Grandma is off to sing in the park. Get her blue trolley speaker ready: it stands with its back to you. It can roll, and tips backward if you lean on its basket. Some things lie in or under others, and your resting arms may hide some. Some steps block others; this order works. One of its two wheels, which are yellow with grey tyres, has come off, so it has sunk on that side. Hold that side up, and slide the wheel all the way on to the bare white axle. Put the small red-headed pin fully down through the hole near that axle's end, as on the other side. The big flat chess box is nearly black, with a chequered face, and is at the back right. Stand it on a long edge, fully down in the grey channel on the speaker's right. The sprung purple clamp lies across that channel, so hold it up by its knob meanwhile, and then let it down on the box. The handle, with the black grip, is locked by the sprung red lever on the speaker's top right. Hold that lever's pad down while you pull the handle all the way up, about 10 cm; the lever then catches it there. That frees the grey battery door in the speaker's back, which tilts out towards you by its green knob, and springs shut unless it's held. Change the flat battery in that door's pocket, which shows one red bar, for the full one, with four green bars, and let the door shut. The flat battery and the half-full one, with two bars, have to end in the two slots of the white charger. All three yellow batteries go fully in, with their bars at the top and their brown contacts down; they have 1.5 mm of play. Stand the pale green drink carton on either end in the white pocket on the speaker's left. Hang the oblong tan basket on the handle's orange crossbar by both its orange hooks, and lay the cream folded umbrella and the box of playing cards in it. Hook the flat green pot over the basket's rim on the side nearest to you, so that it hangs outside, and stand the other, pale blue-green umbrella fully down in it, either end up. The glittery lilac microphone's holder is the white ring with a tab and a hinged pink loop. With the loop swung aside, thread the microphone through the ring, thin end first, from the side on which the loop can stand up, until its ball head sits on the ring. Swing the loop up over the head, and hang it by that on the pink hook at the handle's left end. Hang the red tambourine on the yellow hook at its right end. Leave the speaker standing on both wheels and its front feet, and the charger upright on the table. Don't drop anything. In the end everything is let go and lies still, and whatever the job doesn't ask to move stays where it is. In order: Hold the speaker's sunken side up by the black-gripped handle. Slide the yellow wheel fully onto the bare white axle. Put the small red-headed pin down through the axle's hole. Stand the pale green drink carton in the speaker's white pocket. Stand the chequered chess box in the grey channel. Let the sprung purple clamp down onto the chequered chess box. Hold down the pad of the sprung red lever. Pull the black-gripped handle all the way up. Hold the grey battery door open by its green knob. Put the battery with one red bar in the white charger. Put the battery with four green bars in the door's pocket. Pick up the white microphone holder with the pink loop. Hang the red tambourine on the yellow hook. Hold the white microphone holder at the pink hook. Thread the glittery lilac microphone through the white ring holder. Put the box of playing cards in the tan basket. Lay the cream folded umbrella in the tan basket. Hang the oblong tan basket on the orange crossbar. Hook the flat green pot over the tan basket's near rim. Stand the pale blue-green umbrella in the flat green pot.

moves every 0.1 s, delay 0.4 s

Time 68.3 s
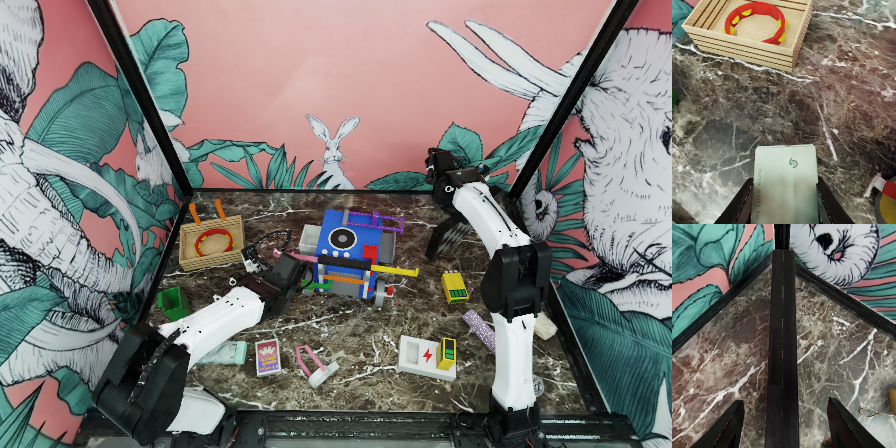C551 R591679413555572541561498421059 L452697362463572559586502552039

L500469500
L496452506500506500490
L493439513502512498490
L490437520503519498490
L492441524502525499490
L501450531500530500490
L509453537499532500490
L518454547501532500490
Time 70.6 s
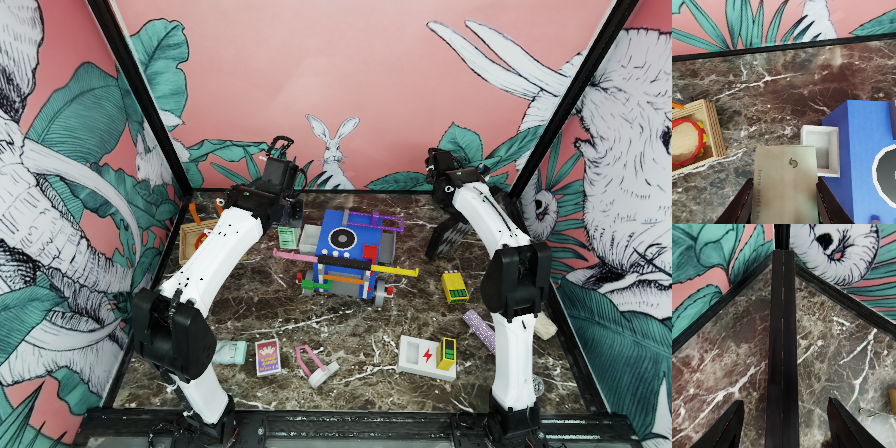C551 R591679413555572541561498421059 L472662394505577563599503488039

L518484513508503496490
L514487510508503496490
L514489510509502496490
L513489510509502496490
L513491510508502496490
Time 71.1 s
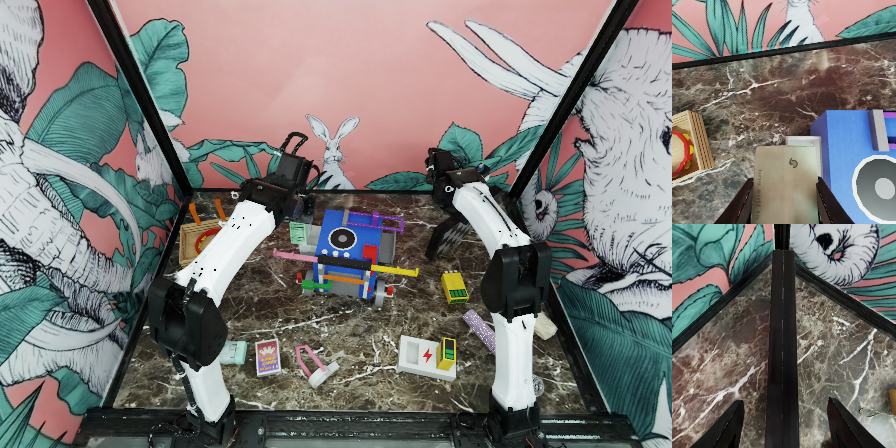C551 R591679413555572541561498421059 L478663397507578563599503485039

L512490511509501496490
L512491512509501496490
L512493512509501496490
L511491511509501496490
L510487512509501496490
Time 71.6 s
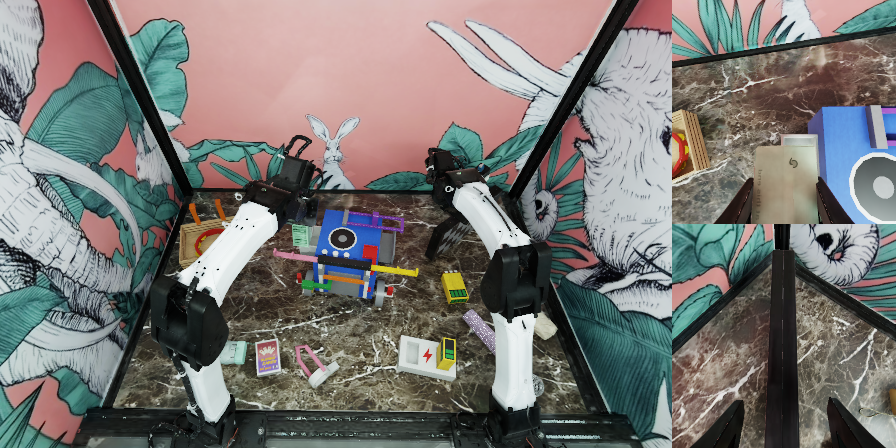C551 R591679413555572541561498421059 L479664396508578562599503484039

L509486512509501496490
L508486511509501496490
L508486511509501496490
L508486511508501496490
L508486509508500496490
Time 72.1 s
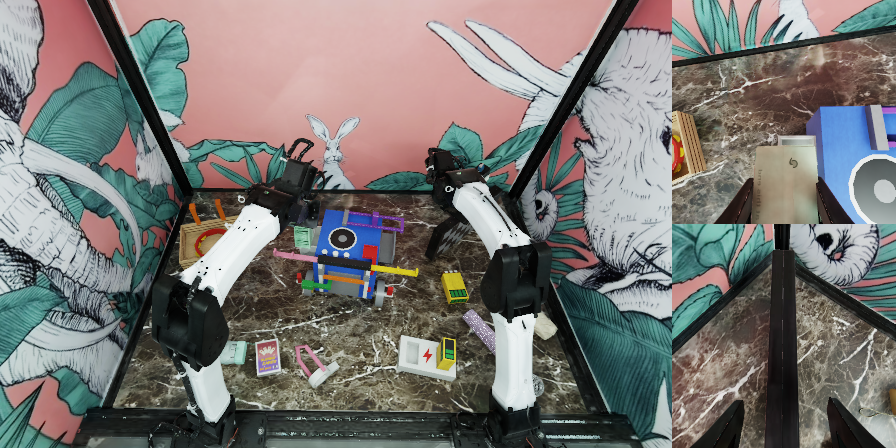C551 R591679413555572541561498421059 L480666396508578562599503483039

L507487508507500496490
L505489506506500497490
L502490504504500498490
L500492501
L499494500
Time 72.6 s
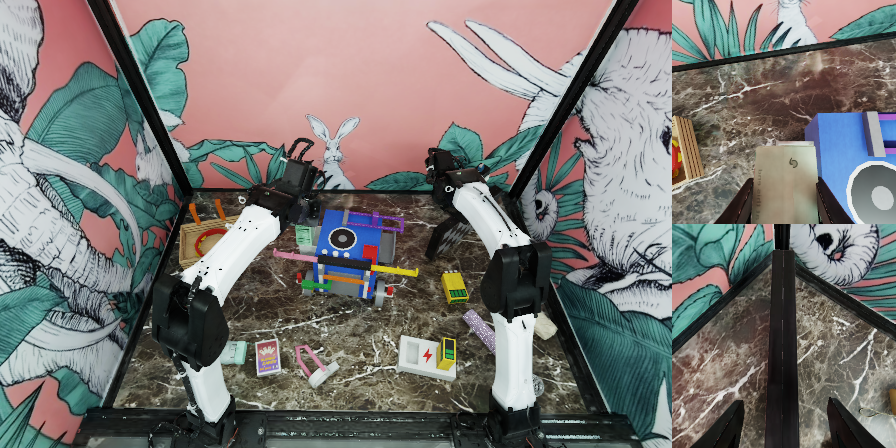C551 R591679413555572541561498421059 L482665398510575565598502483039

L499495499
L499495499
L499495499
L499495499
L499495499
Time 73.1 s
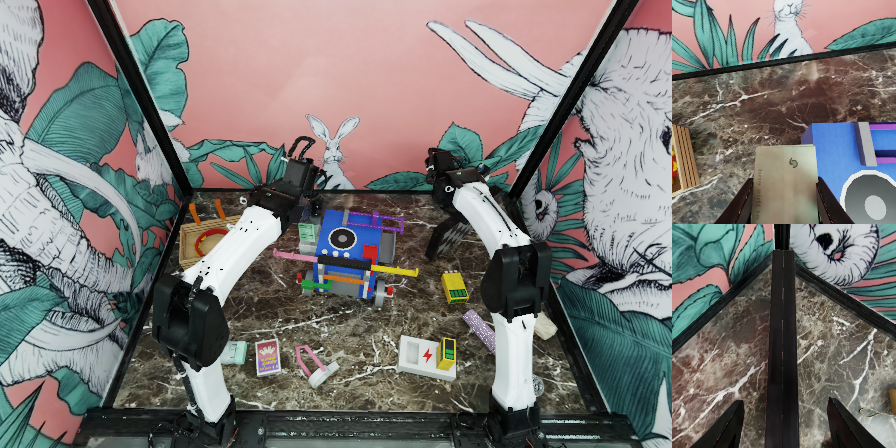C551 R591679413555572541561498421059 L483664399511573568598501483039

L499496499
L499497499
hold
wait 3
L502502498
L503504496
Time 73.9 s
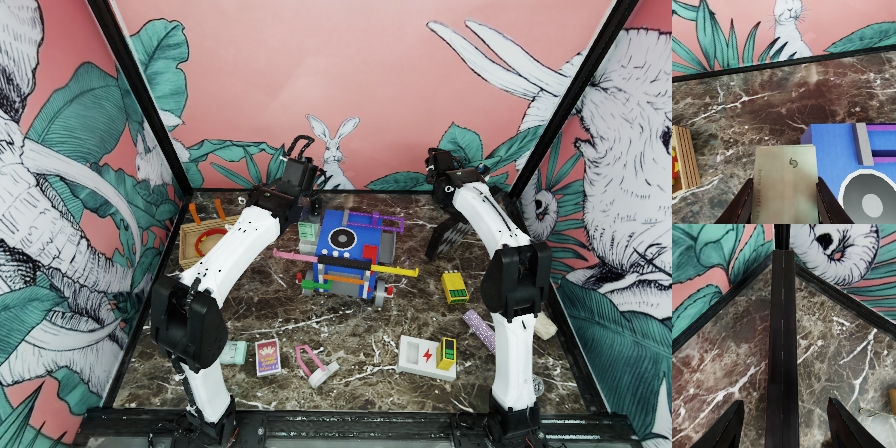C551 R591679413555572541561498421059 L483663399511572568598501483039

L504506494
L505507494
L504509495
L502509499
L501507500
L501505501
L501503501
L501503501
L500503501
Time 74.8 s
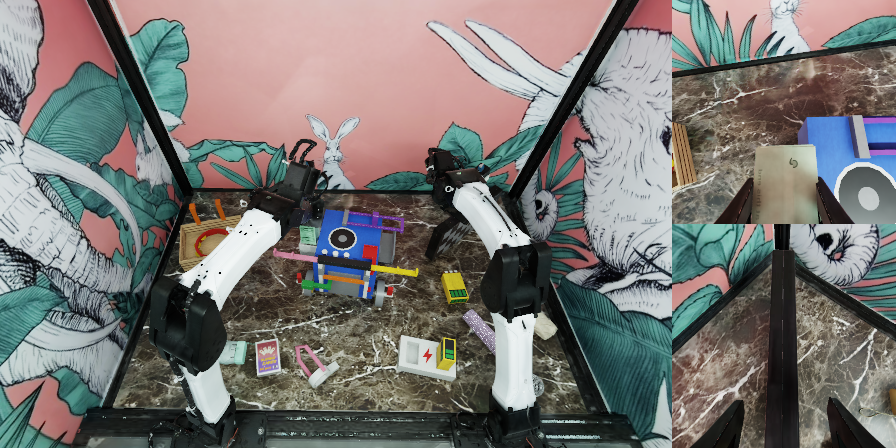C551 R591679413555572541561498421059 L484665397512573567598500482039

L501504500
L501503500
hold
hold
hold
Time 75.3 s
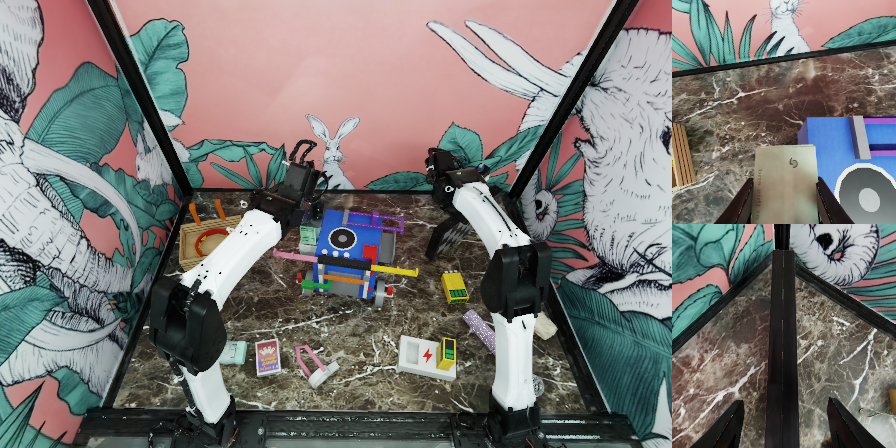C551 R591679413555572541561498421059 L484665397512573567598500482039

hold
hold
hold
L500503500
L500506499
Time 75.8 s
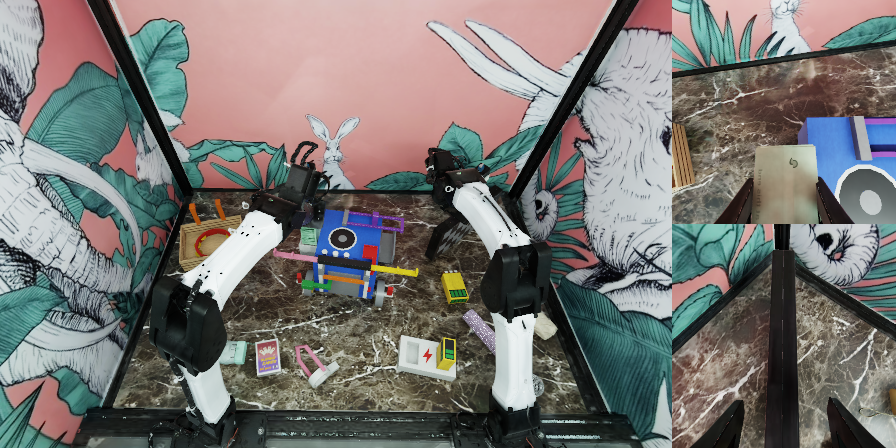C551 R591679413555572541561498421059 L484666397511572568598501483039

L500508499
L500509500
L500507500
L501507500
L501507501
L501507501
L501507501
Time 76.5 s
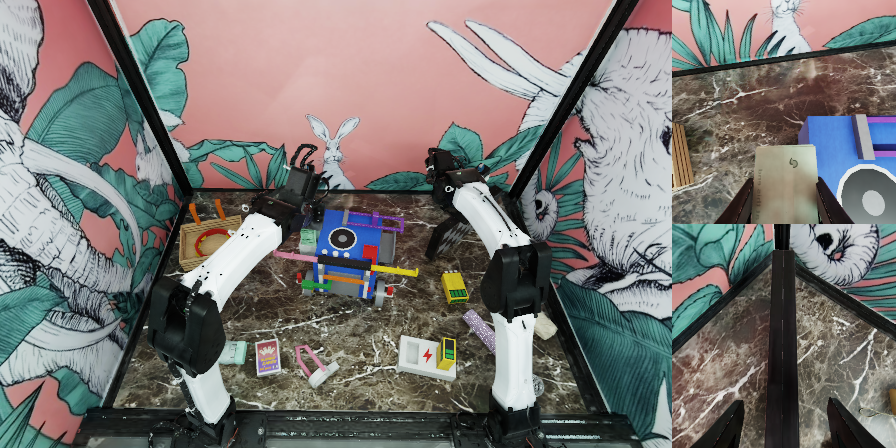C551 R591679413555572541561498421059 L484667397512572569599501483039

L501507501
L501507501
L501507501
L501507501
L500507501
L500506501
L501506500
L500506500
L500502500
L500497501
L500497501
L500497502
L500497502
L500497503
L500499502
L500500501
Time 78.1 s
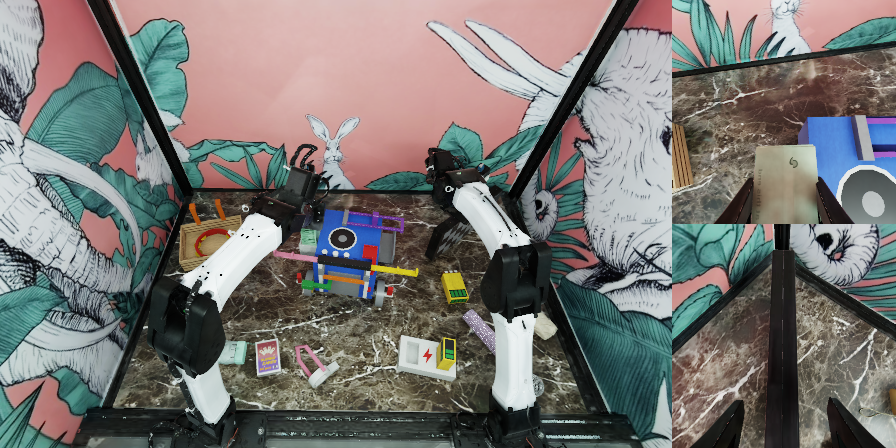C551 R591679413555572541561498421059 L484667397512572569599501483039

L499497500
L499497500
L499497500
L499496500
L499495500
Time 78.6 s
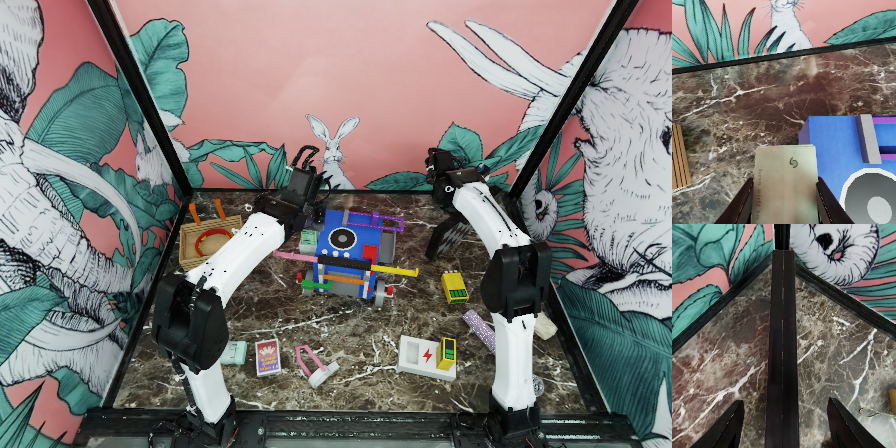C551 R591679413555572541561498421059 L484669398511573567599501483039

L499495500
L499495500
L499495500
L499495500
L500495500
L500495499
L500495499
L500495499
L500495499
L501495499
L500502499
L500509499
L500515499
L500516499
L500513499
L500507500
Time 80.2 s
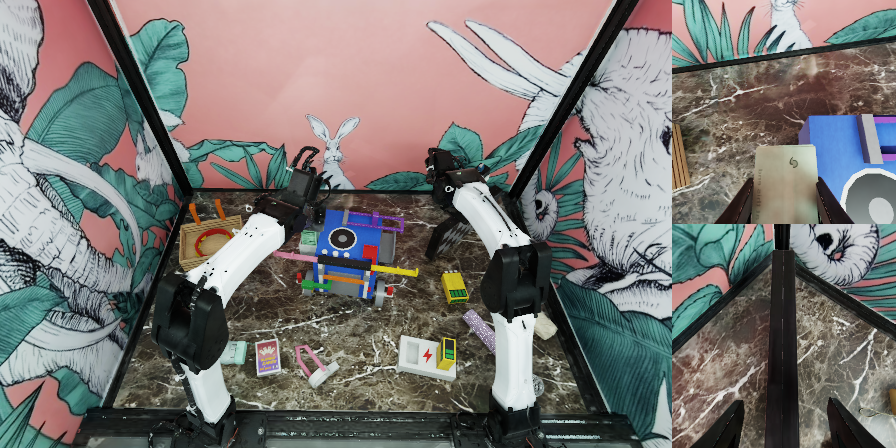C551 R591679413555572541561498421059 L484671398511573568598501483039

L500506499
L500506499
L500509499
L500508499
L500508499
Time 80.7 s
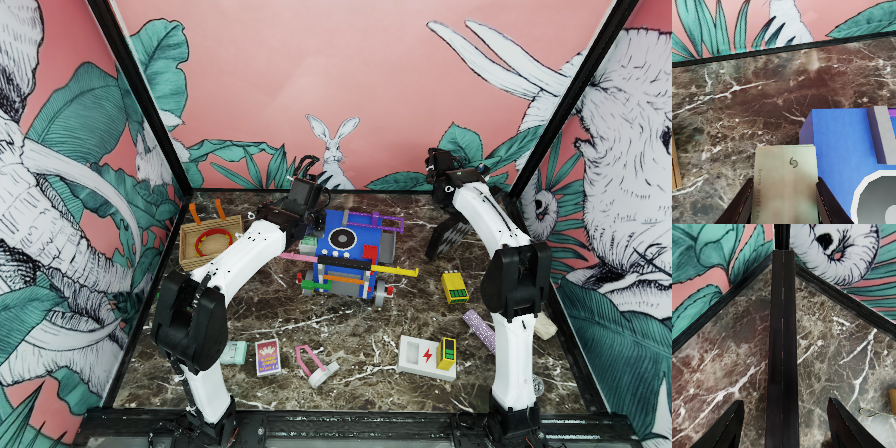C551 R591679413555572541561498421059 L484675398511573568598501483039

L500505499
L500503499
L500503499
L499503499
L499503499
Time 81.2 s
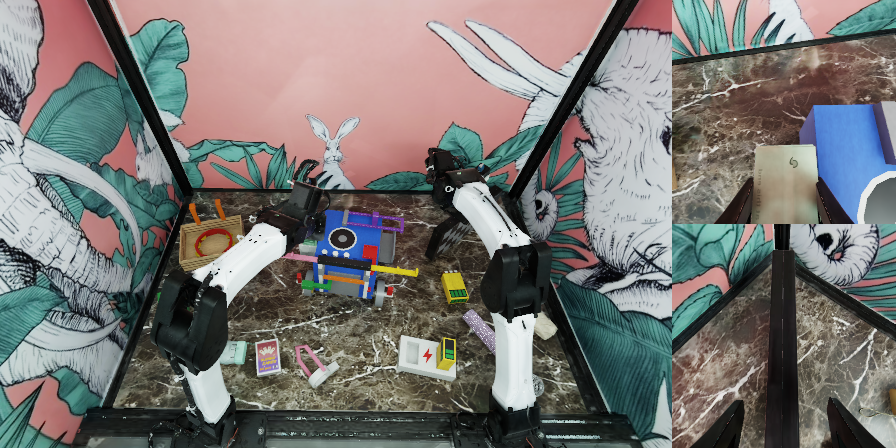C551 R591679413555572541561498421059 L484678398511572568598501483039

L500503499
L500503499
L500503499
L499503499
L500503499
L500503499
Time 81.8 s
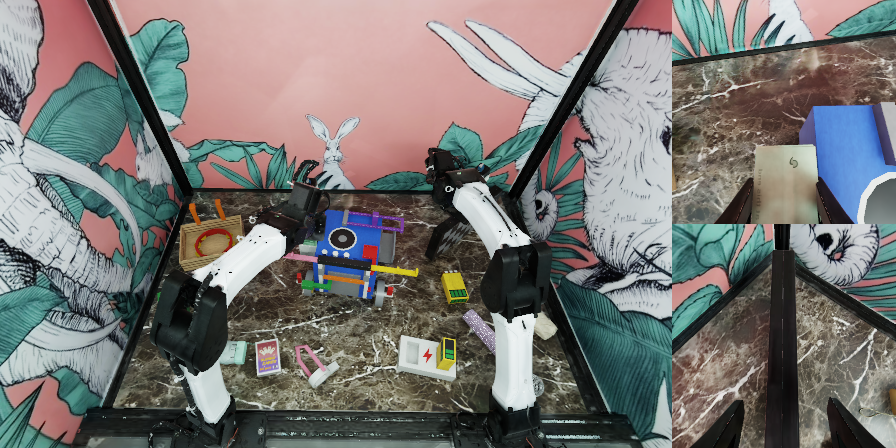C551 R591679413555572541561498421059 L484678398512572569598501483039

L500503499
L500503499
L500501500499500500520
L500500501499500500520
L500500500499500500514
hold
L498490488
L496480478
L496468465
L498463456497500502500
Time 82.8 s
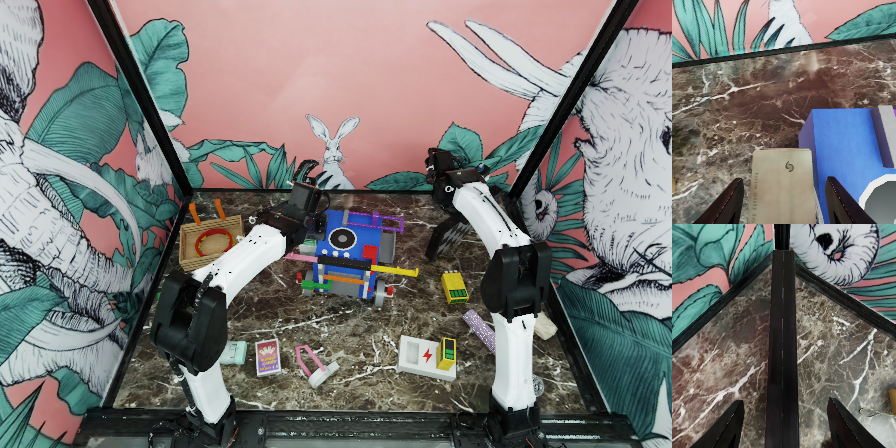C551 R591679413555572541561498421059 L485677398512571569598500483057

L514480467497499502500
L526498482497498503500
L535511496498497503500
L525518501497496504500
L526520505498495504500
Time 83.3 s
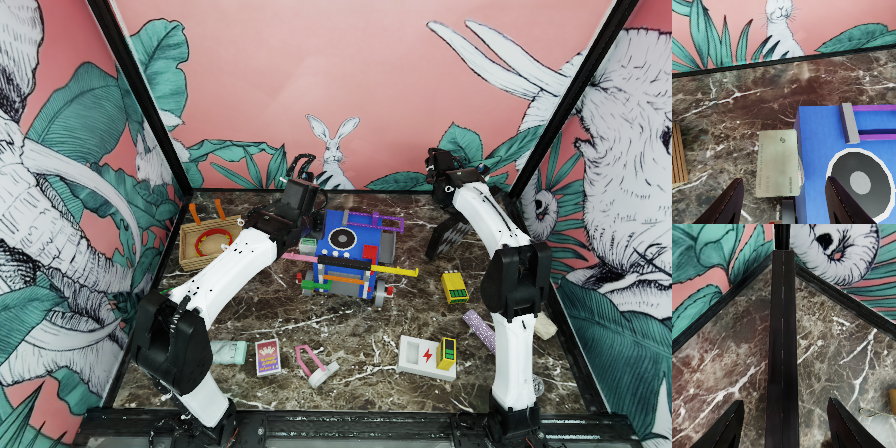C551 R591679413555572541561498421059 L486663389516567573598498480057

L529515508500495503500
L539511510502495502500
L532510508502496502500
L530512509502495502500
L527512510502495502500
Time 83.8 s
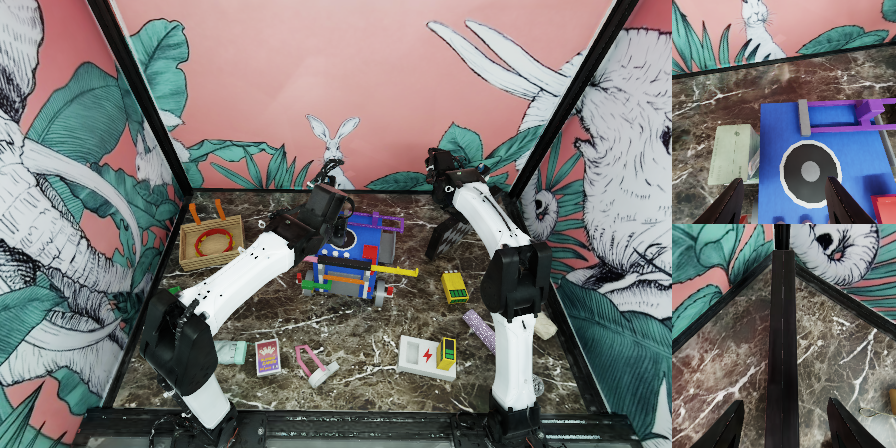C551 R591679413555572541561498421059 L501664387517565574598499479057

L530511511502495502500
L529513508502496503500
L520514506501496503500
L514514505500496503500
L511513506500496503500
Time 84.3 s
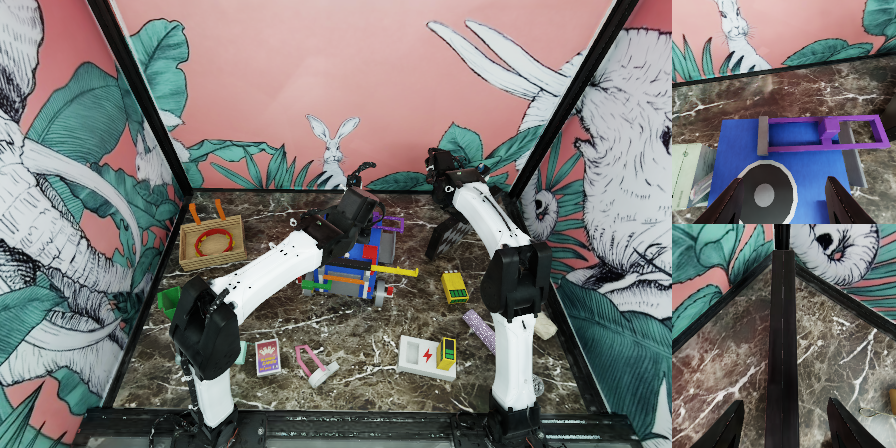C551 R591679413555572541561498421059 L514663389517561577598498479057

L512513506500496503500
L512514505499497504500
L511516504499497504500
L509516503498497504500
L508517503498497504500
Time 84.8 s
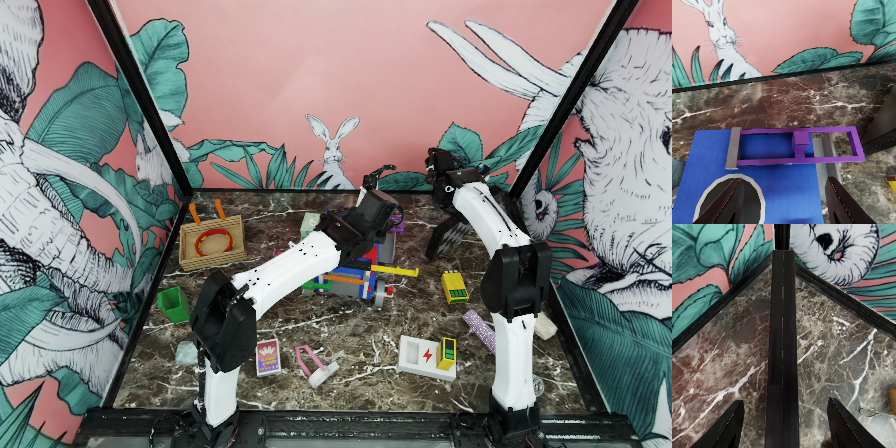C551 R591679413555572541561498421059 L521663391517558579598498480057

L508517503498497504500
L505517502498497505500
L503518501497497505500
L501517502497497504500
L501517502497497504500
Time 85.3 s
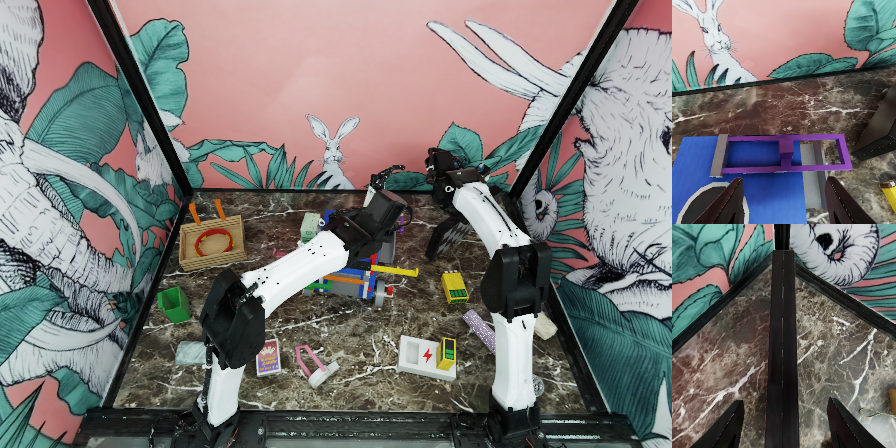C551 R591679413555572541561498421059 L525663391517557580598498480057

L500518501497498505500
L500518501497498505500
L500517500497498505500
L499512499498499504500
L499505499
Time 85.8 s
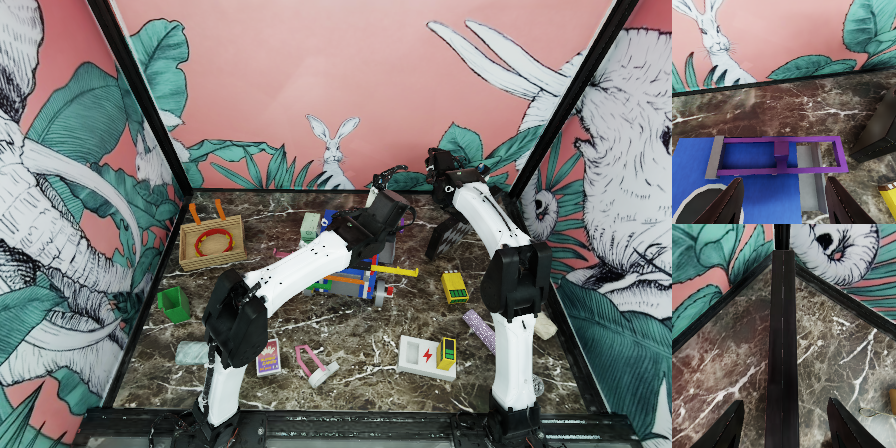C551 R591679413555572541561498421059 L526664392516557581598498481057

hold
hold
hold
hold
hold
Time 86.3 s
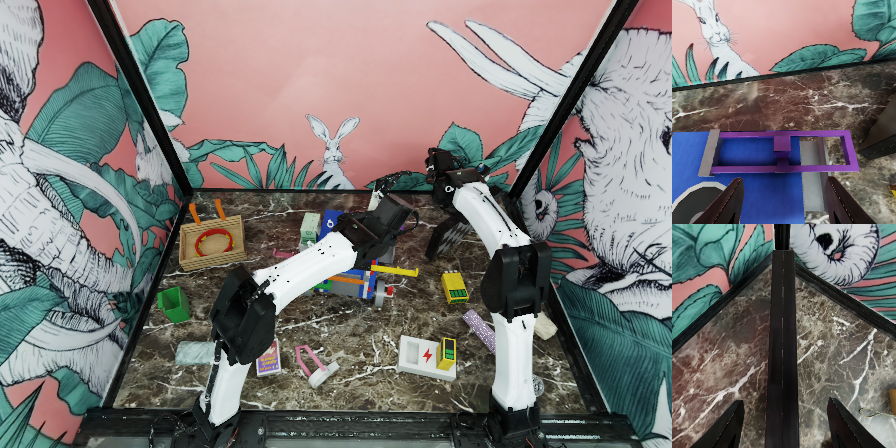C551 R591679413555572541561498421059 L526668392513559580598502483057

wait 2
R505508505 L500504507500500498493
R510516510 L501510515501499497493
R515524514 L503514521501500497486
R516529516 L505519524501500498487
R511529514 L504516521500501499492
R507530514 L505510519
R505529512498498500500 L506505517501502498500
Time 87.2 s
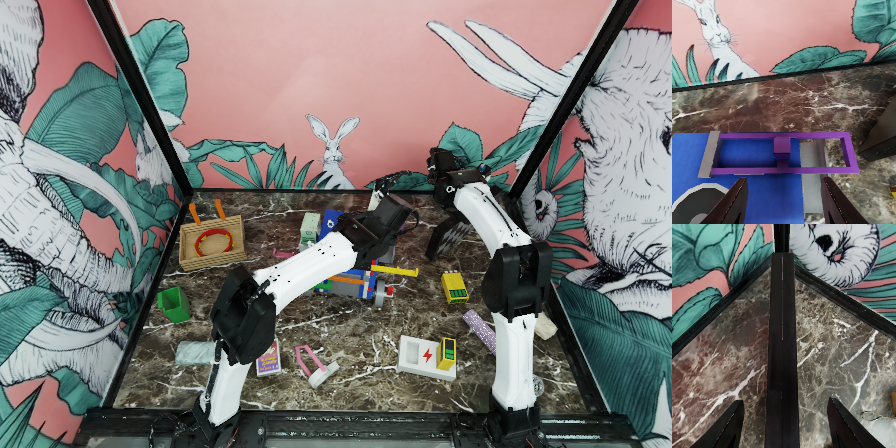C551 R594680414556572542560499420059 L527669393513558580599501483047

R505527512 L506503517501502497500
R504524509 L504505514
R503523508497498500500 L503506510
R502522507497498500500 L502504507
R503523507497498500500 L503502506
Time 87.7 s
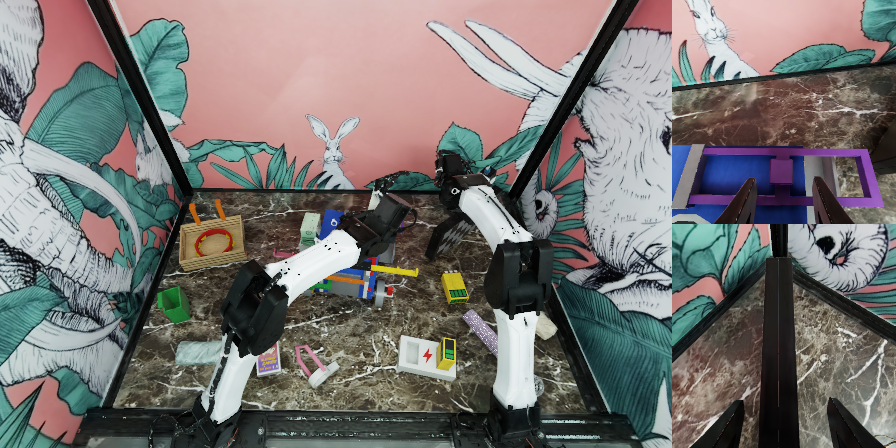C551 R599685418556571542560500420059 L528674399512558580599500484039

R504525507497499500500 L503502506
R504525507496499501500 L503502506
R502523505496499501500 L502502505
R500519504497498501500 L501502503
R499514504
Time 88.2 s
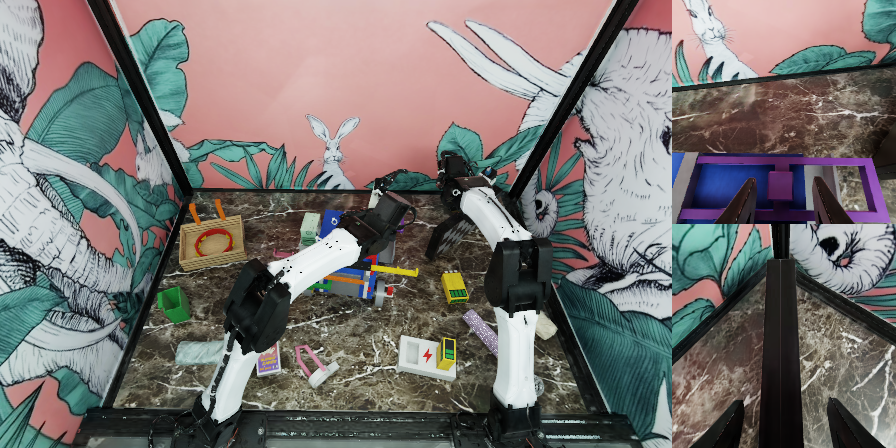C551 R601687420556571543560500420059 L528674400513558580599500484039

R498512504
R499512503
R499512502
R499512502
R500511501
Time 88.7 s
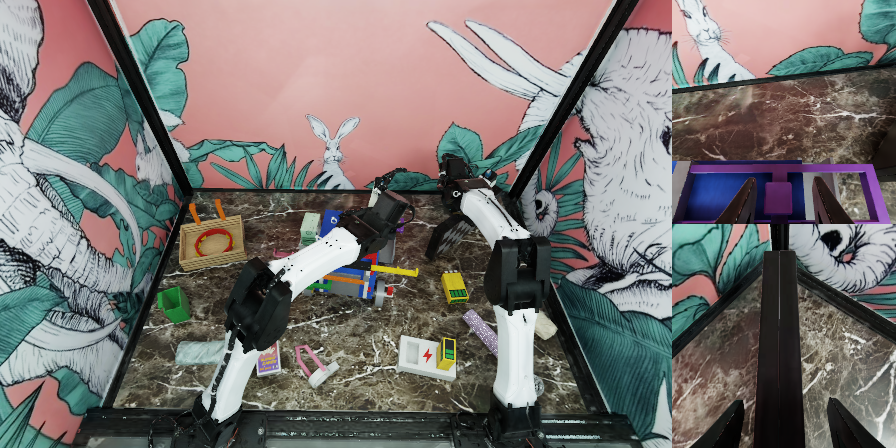C551 R602690420556571542561500420059 L528675402515558580598499483039

R500509500
R500504500
hold
hold
hold
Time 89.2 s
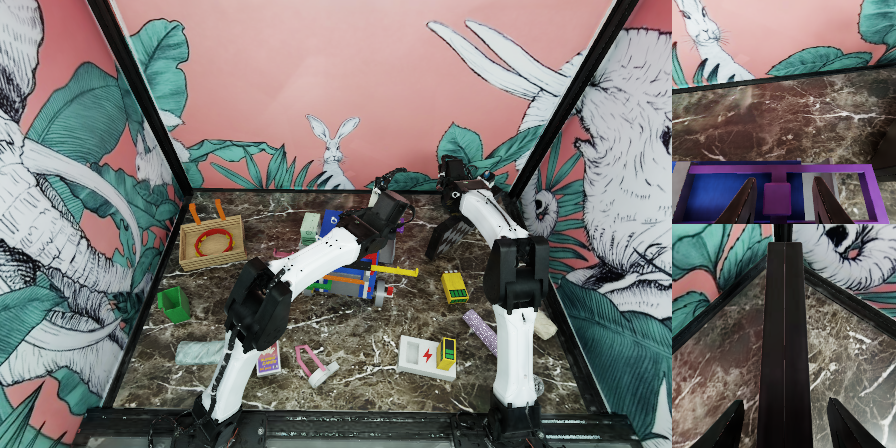C551 R601693421555572542562499421059 L528675402515558580598499483039

R500499500500501500460 L498500500500500501470
R500499500500501500460 L496500500500500501470
R500499500500500500460 L496500500500500501485
R500500499500501500470 L499500499500501499494
R500500499500501500470 L499500499500501499494
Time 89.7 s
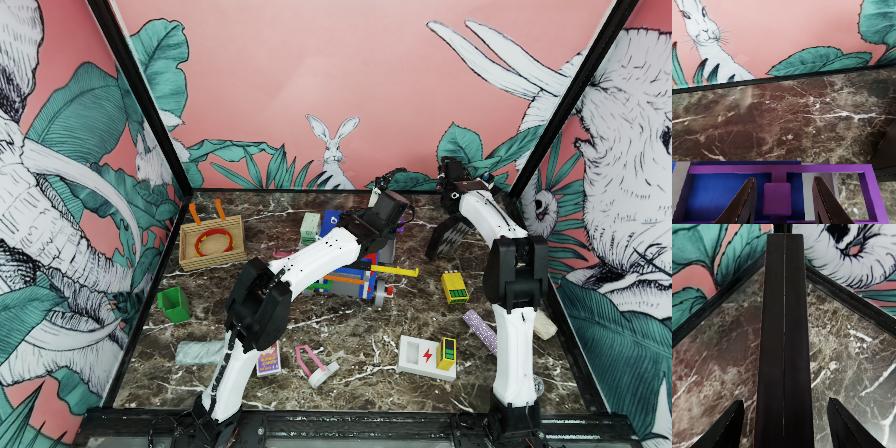C551 R601693421555573541562498421041 L528675402515558580598499483025

R500501499500501500470 L499500499500501499494
R500486497 L498495499499501491504
R499471495 L496489500498501484500
R499470495 L495489500498500484500
R498457495 L494487500497500481500
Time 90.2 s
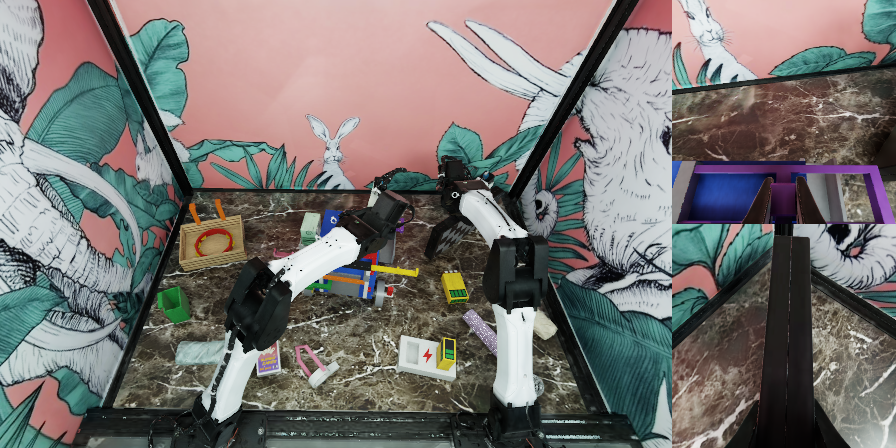C551 R601693421555573542562498422030 L528675402513558580599500483016

R497443496505499499490 L493487500496500480500
R497436498507499498490 L493486500496500479500
R487435495507496498490 L492487500496499479500
R476438492505492498490 L492487500496499479500
R466440488503488498490 L491487501496499479500
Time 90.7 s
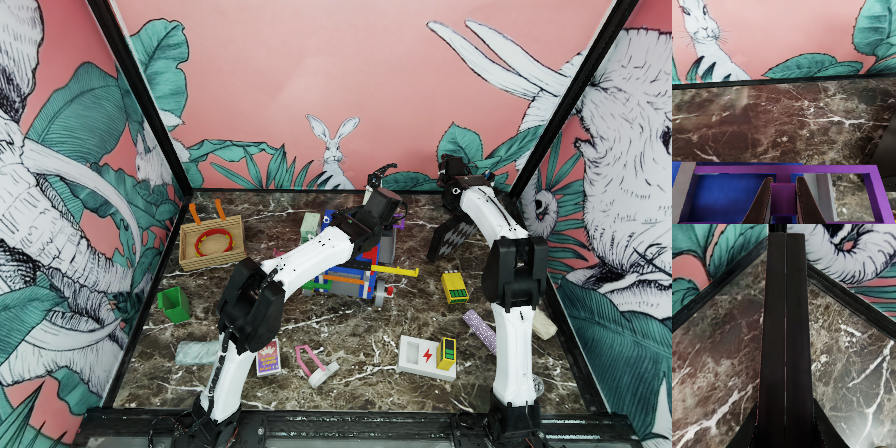C551 R601688418554576536562494422030 L527672402524557579597483483016

R470444490504489498490 L492490500497499483500
R470443489505488499490 L492490501497499482500
R471441487506487499490 L491490501496499482500
R468436485506486499490 L490489501496499480500
R473434487508488499490 L491491501497499483500
